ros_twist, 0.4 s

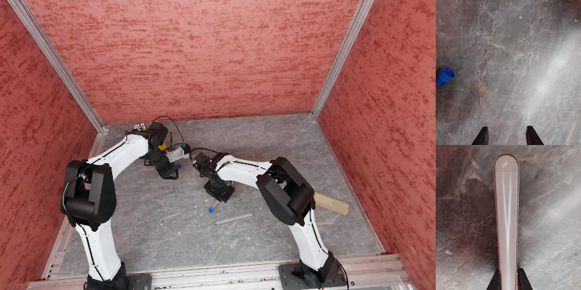R 287 -31 16, 1 -1 -100, -64 -77 0, 14. L 375 148 75, 0 -29 -96, -86 -49 15, 34. Camera -72 -15 816, 62 -3 -79, -6 -100 -2

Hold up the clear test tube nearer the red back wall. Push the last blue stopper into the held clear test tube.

right_twist: {linear: {x: -0.001, y: 0.000, z: 0.012}, angular: {x: 0.00, y: 0.00, z: 0.00}}
right_gripper: {position: 0.036}
left_twist: {linear: {x: 0.039, y: -0.003, z: 0.005}, angular: {x: 0.32, y: -0.13, z: -0.53}}
left_gripper: {position: 0.035}
